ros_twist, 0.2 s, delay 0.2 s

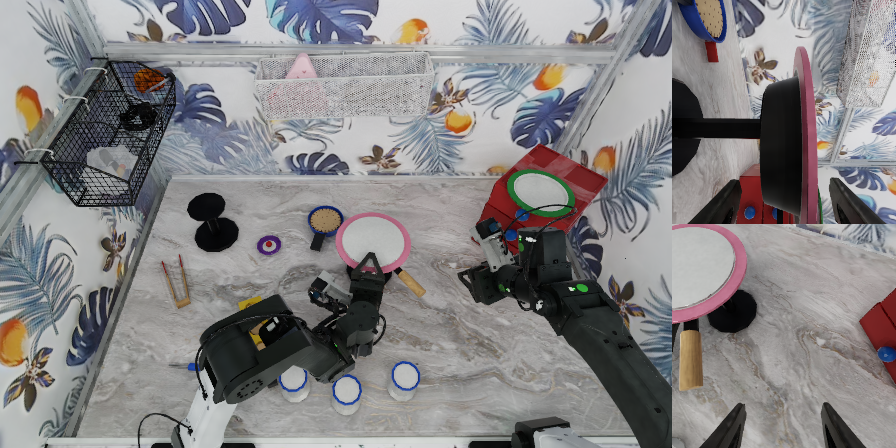R 309 -229 186, 64 29 -71, 41 -91 0, 55. L 355 -25 137, 98 -19 -1, 1 0 100, 66. Camera -116 58 874, 62 -1 -78, -1 -100 1

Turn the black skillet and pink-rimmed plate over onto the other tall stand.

right_twist: {linear: {x: 0.000, y: 0.000, z: 0.000}, angular: {x: 0.00, y: 0.00, z: 0.00}}
right_gripper: {position: 0.056}
left_twist: {linear: {x: -0.004, y: 0.000, z: 0.001}, angular: {x: 0.00, y: 0.00, z: 0.00}}
left_gripper: {position: 0.066}
